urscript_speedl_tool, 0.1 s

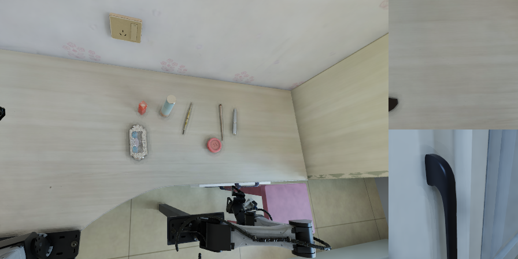R 532 969 -32, 7 72 70, 2 70 -72, 81. L -267 395 121, 0 88 47, 100 -1 1, 93. Camera 705, 30 91 29, 95 -32 0

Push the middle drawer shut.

speedl(in_tool([-0.002, -0.016, 0.013, 0.00, 0.00, 0.00]), a=5) # right
rq_move(31) # right
speedl(in_tool([0.000, 0.000, 0.000, 0.00, 0.00, 0.00]), a=5) # left
rq_move(0) # left
